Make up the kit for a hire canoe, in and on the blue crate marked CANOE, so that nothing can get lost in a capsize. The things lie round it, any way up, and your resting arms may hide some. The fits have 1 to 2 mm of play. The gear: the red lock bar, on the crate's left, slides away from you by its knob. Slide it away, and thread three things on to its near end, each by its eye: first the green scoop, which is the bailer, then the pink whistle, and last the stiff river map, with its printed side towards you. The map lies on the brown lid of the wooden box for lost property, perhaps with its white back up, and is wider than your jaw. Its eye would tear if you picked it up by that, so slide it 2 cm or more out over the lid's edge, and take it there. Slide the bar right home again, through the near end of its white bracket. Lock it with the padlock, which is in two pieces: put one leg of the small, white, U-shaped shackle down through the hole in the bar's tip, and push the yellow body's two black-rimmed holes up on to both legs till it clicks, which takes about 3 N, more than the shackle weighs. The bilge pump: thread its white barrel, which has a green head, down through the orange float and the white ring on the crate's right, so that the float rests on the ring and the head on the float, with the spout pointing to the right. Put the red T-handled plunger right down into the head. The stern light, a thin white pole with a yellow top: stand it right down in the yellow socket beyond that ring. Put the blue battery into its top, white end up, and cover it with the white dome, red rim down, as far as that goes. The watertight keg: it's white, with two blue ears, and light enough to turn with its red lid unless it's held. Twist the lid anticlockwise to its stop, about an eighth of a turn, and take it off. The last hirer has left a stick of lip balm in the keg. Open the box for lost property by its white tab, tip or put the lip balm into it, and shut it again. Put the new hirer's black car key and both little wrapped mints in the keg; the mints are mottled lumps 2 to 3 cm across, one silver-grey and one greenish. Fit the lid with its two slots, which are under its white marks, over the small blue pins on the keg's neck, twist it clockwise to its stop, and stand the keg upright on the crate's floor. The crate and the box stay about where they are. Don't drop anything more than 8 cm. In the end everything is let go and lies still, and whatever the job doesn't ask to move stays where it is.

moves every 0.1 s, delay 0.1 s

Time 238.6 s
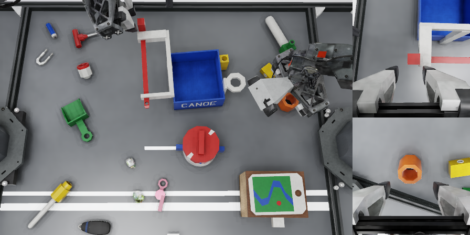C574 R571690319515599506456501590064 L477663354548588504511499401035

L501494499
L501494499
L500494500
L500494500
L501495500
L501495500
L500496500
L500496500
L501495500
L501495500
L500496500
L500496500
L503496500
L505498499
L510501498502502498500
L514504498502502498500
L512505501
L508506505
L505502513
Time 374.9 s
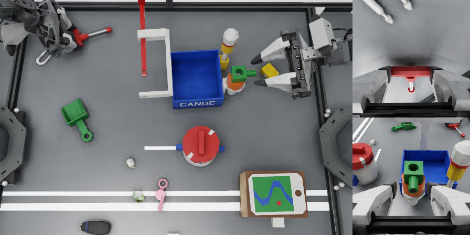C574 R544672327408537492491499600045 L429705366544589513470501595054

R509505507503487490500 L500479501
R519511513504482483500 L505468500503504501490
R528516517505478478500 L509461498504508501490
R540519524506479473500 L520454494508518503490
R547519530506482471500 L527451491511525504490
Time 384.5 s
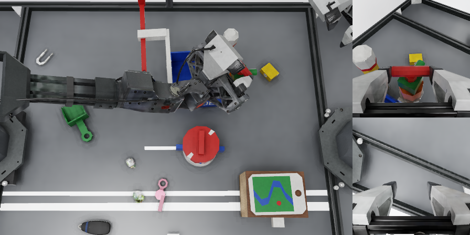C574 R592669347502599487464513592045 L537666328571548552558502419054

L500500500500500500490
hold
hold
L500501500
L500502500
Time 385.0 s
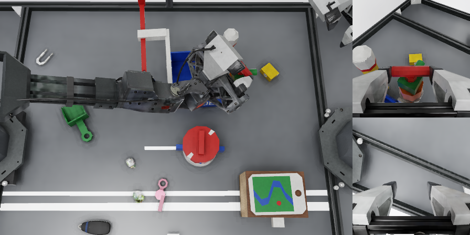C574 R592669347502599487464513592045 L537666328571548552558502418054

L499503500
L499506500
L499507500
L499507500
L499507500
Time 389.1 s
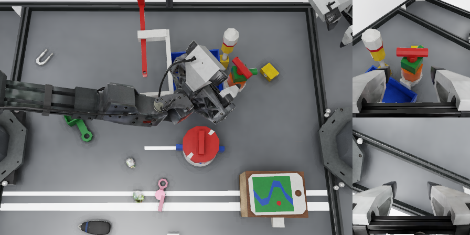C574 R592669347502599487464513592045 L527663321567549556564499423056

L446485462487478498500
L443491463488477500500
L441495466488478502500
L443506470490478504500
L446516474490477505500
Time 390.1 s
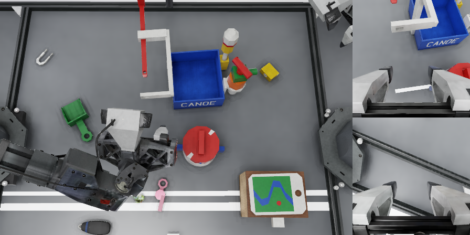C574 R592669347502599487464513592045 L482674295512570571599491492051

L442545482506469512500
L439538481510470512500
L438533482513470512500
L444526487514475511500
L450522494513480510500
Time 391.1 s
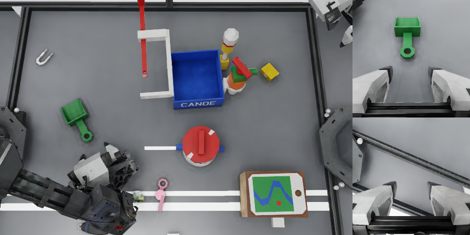C574 R592669347502599487464513592045 L448697286456551574586501550051

L493502504501498503500
L493502503501499503500
L493502503501499503500
L494501503501499503500
L494501503501499503500
L494501503501499503500
L494501503501499503500
L494501503501499503500
L494501503501499503500
L494501503501499503500
L495501503501498502500
L497501502
L498501501
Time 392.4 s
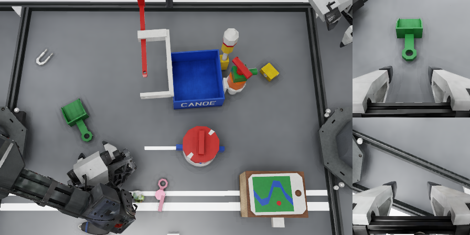C574 R592669347502599487464513592045 L447697287455550574586502551051

L498500501
L498500501
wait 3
L499501501
L498501502
L497503504
L497504505
L497504506
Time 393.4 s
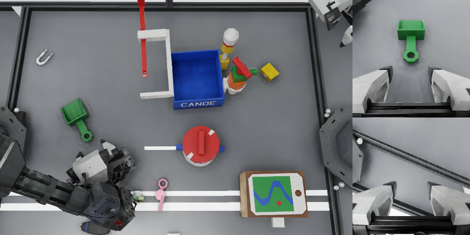C574 R592668347502599487464513592045 L445698288453549573585503552051

L497504506501501499500
L497504506
L497504505
L497504506
L497504506
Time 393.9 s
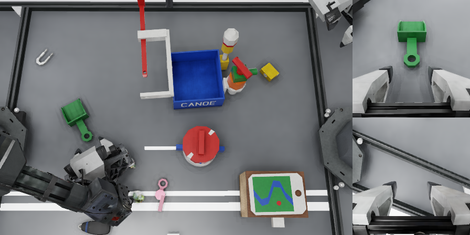C574 R592668347502599487464513592045 L443700290454549574585502552051

L497504506500501499500
L498504506
L497504507
L498503506
L498503506
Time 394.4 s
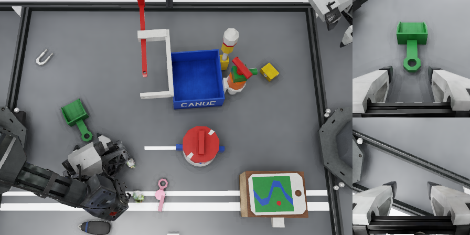C574 R592668347502599487464513592045 L441702293454549574586502552051

L498504506
L497504507
L497504506
L498504506
L498503506
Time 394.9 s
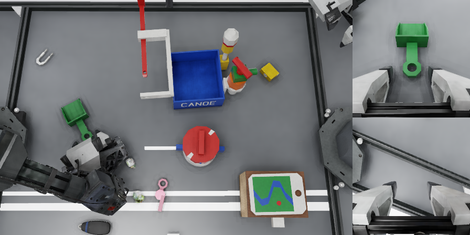C574 R592668347502599487464513592045 L440703295454549574586501552051

L498503505
L498503505
L499502503
hold
L500500500500501500460
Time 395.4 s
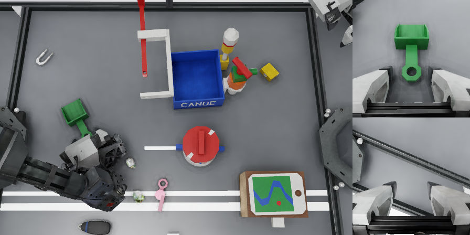C574 R592668347502599487464513592045 L439704297454549574586501552051

L501500500500501499460
L501500500500501500463
L500500500500501500474
L500500500500501500474
L501500500500501500474
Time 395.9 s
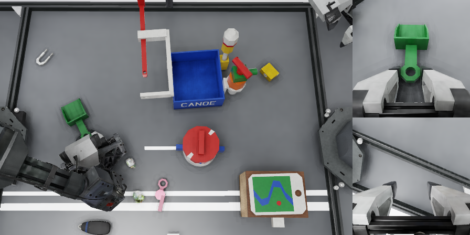C574 R592668347502599487464513592045 L439704297455549574586501552027

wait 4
L500498500
L500497500
L500488499
L500480499
L500471498496498501490
L500466498492497502490
L500466496483492504490
L499468495475489506490
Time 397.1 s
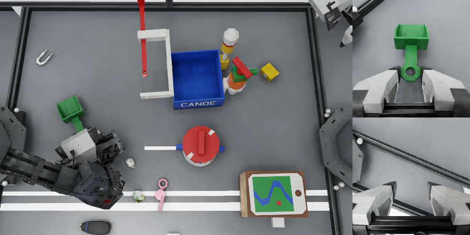C574 R592668347502599487464513592045 L438695297451552570585508553027

L503468492466488504490
L506467490462489502490
L510464488459491498490
L513461489458494495490
L518460491458497489490
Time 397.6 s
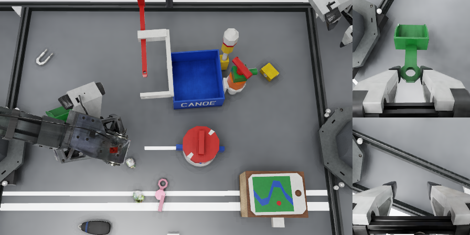C574 R592668347502599487464513592045 L439682295438574528575544550027

L522461493459499484490
L528472499462502479490
L534481505465503475490
L541491515469503469490
L546497523473503465490
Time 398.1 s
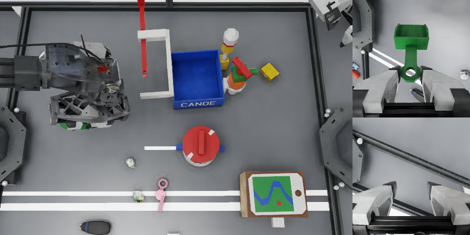C574 R592668347502599487464513592045 L447672295457588478587546517027

L548497533479502461490
L549496540484500460490
L543495541489499464490
L537494539493498469490
L527494527497498479490
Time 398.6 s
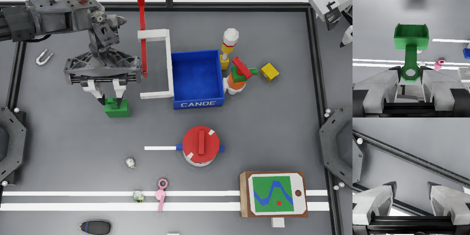C574 R592668347502599487464513592045 L463673310503588453600499504027

L519494517499498487490
L513495508500499492490
L511495504500499495490
L509495504501499496490
L508496503501499497490
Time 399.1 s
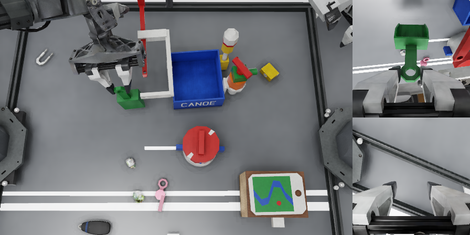C574 R592668347502599487464513592045 L467673315515586451599486506027

L508495503501499497490
L507495503500500497490
L507495503500500497490
L507496503501499497490
L508495504501499497490
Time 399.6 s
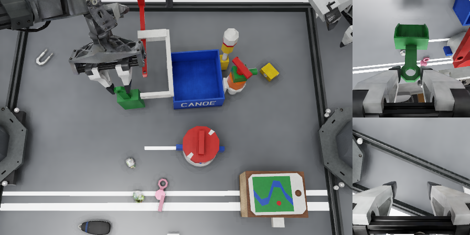C574 R592668347502599487464513592045 L467673315515586451599486506027

L508496503501499497490
L507495503500499497490
L507495503
L507495503501499497490
L507496503
L507495503
L507495503
L507495503
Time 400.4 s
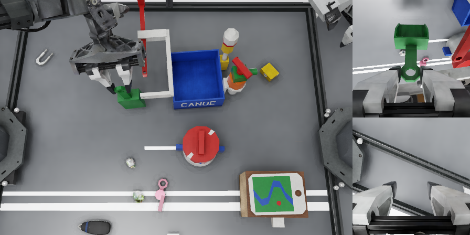C574 R592668347502599487464513592045 L468673315516586451599485506027

L507495503
L507495503
L507495503
L506496502
L504498501
L502498501
L502498500
L502498500
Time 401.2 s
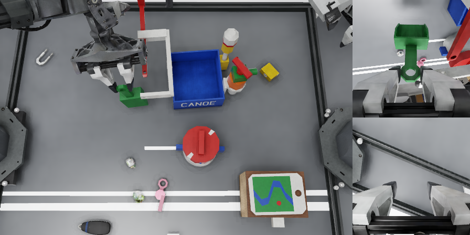C574 R592668347502599487464513592045 L469672316518586452598483507027

L501499500
hold
L503499500
L505499500
L511498500
L516499500
L519499499
L519499497
L514499497
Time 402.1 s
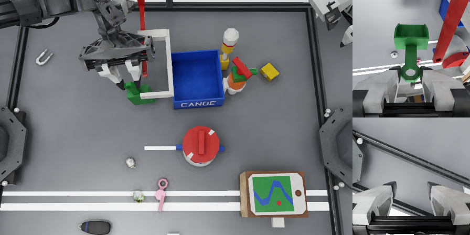C574 R592668347502599487464513592045 L474672317519586452598483507027

L512499498
L511499498
L511499497
L511499497
L508499497
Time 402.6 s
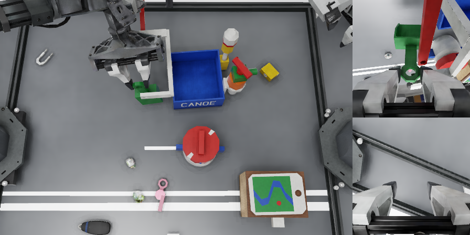C574 R592668347502599487464513592045 L479672317519586452598483507027

L508499498
L508499497
L507499497
L504499497
L503498497
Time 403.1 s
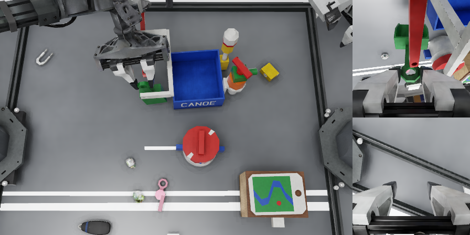C574 R592668347502599487464513592045 L481672317518586452598483507027

L503498497
L502499497
L502499497
L502499497
L502499497
L502499497
L502499497
L502499497
L501500498
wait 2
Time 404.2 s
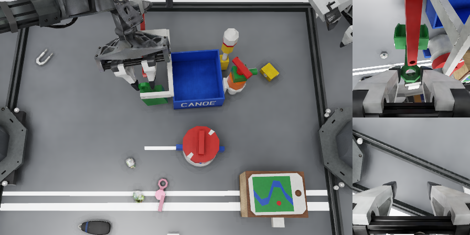C574 R592668347502599487464513592045 L481672317518586452598483507027

hold
L500500501
L500500502
L500499505
L500500507
L499500509
L499500511
L498499510
L498499509
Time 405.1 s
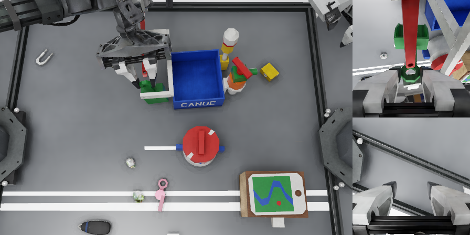C574 R592668347502599487464513592045 L482672318518586451598483507027

L498499506
L498500505
L498500504
L498500504
L498500504
L498500504
L498500504
L499500504
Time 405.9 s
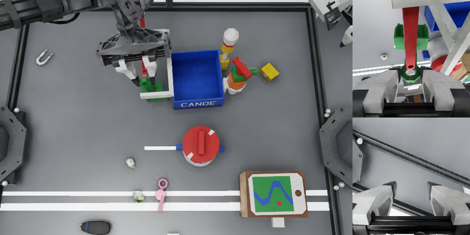C574 R592668347502599487464513592045 L482672319518586452598483507027

L499500502
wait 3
L500500501
hold
L499500503
L499500505
L500500505
L500500506
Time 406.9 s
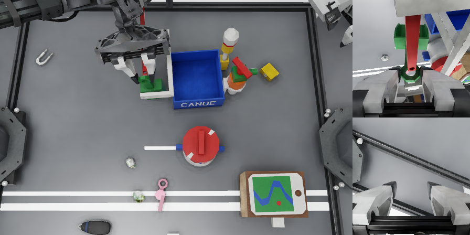C574 R592668347502599487464513592045 L481672321518586452598483507027

L500500505
L500500505
L500500506
L500500507
L500500508
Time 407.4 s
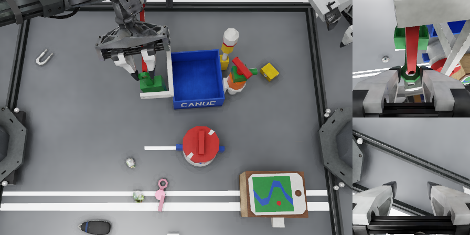C574 R592668347502599487464513592045 L481672323518586452598483507027

L499500509
L499500507
L499500507
L500500507
L500500506
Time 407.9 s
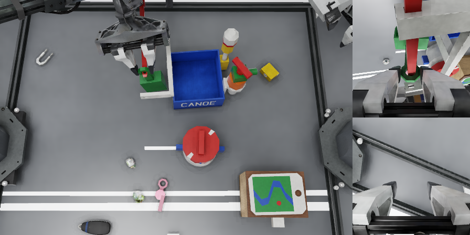C574 R592668347502599487464513592045 L481672326518586452598483507027

L500500507
L500499508
L499500506
L499499507
L500499508
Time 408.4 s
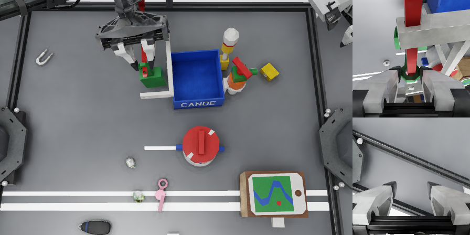C574 R592668347502599487464513592045 L481672329518586452598483507027

L500500506
L499500506
L500499507
L499499507
L499499507
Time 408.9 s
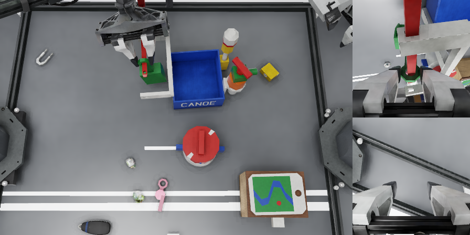C574 R592668347502599487464513592045 L480672332518586452598483507027

L500499508
L500499506
L499500507
L500499508
L499499507
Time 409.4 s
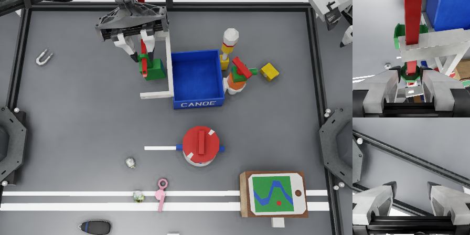C574 R592668347502599487464513592045 L480672335518586452598483507027

L500499505
L500499504
L500499502
hold
hold
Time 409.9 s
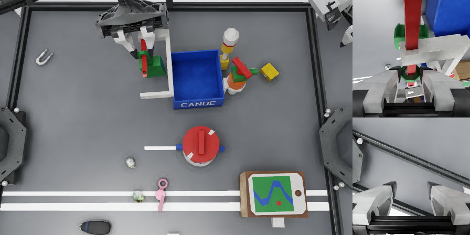C574 R592668347502599487464513592045 L480672336518586452598483507027

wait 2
R498500498
R494501496
R481500487500502499507 L500500500500500500514
R469501478501503499507 L500500500500500500513
R457501465501503498500 L500499501500500500511
R452501456501503498500 L499498502
R453502448502503498500 L497492505
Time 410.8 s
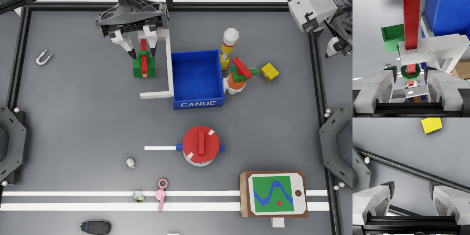C574 R580669339503599488470512595051 L480672337518586452598483507039

R457502444502504498500 L496487508
R464503439502504498500 L497481507
R470503436502504498500 L497477506501499501500
R478504433502504498500 L503478490502500503494
R484504432502504498500 L509479475503501505494
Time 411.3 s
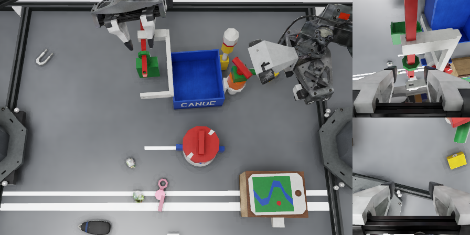C574 R563669313506599491480510597051 L479666339517586452598484507038

R493504431502505498500 L514480454504503506500
R500505430502505498500 L519480439506505505500
R509505430502505498500 L517481432507505505500
R515506431503504498500 L513482431507504505500
R522507437503504498500 L508487432508504505500
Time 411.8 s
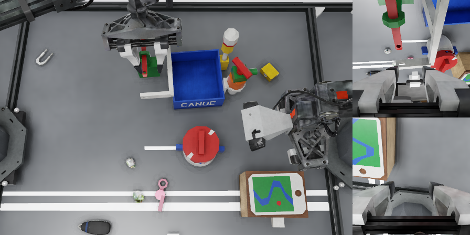C574 R561671282509599494491507599051 L486660319506590457600494502033

R527509441503504498500 L505492434508504504500
R525513456502504499500 L505504436510504504500
R521518468502502500500 L504515440511504504500
R512519484 L504525442513505503500
R506520493 L503532443514506502500
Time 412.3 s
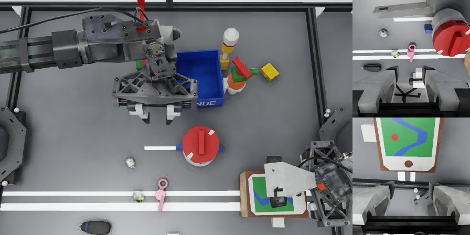C574 R570675261510599497497503600051 L490662292497595469600502496033

R502516499 L501539443514507501500
R501512500 L499543443514508501500
R501507501 L496543444514508500500
R502505501 L493542446514509499500
R502504500 L492539455511508498500
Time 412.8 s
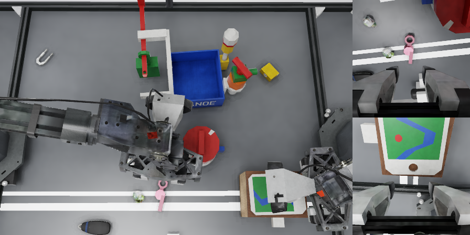C574 R571680260509600497497503600051 L491677267496599490599503486033

R501503501 L491537464509507498500
R501503501 L493531480506504499500
R501503501 L495526492504502500500
R501503501 L496518498
R501503501 L496513500
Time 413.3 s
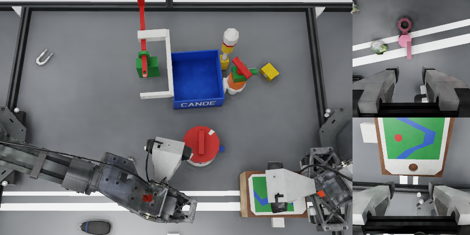C574 R571680260509600497497503600051 L490689254499600499597501478033

R501503501 L495509501
R501502500 L495506500
L495504500
L496504500
L495504500
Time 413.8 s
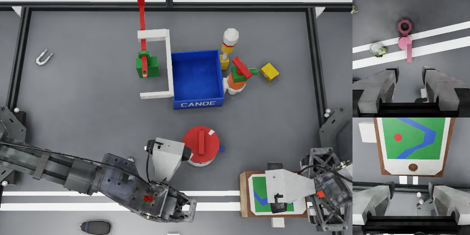C574 R571680260510599498497503600051 L490691254499600499597501478033

L496504500
L496504500
L496504500
L496504500
L496504500
L496503500
L497502499
L498501499
hold
